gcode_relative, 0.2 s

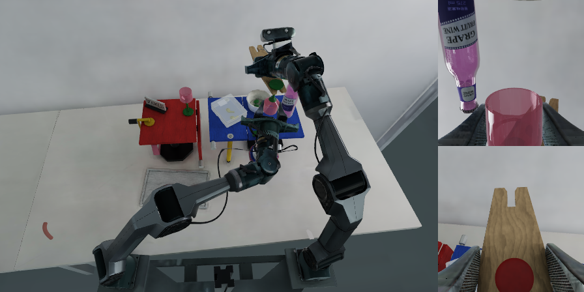R 482 -159 420, 81 17 -56, 20 -98 0, 58. L 393 -177 330, 98 -21 0, 21 98 0, 45. Camera -123 11 916, 54 -3 -84, -4 -100 1

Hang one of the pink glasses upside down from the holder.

T1 G91 G1 X0.0 Y0.0 Z0.0 A0.0 B0.0 C0.0 S45.6
T2 G91 G1 X0.0 Y-0.6 Z-0.5 A0.0 B0.0 C0.0 S35.2
